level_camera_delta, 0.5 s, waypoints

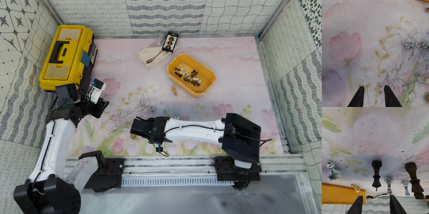R -20 771 228, 1 84 54, -100 2 -1, 36. L -265 707 299, 32 77 55, 87 -1 -49, 27. Camera 838, -1 93 36, 100 2 0

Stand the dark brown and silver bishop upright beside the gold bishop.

R553493508488511502501 L500500500500500500501
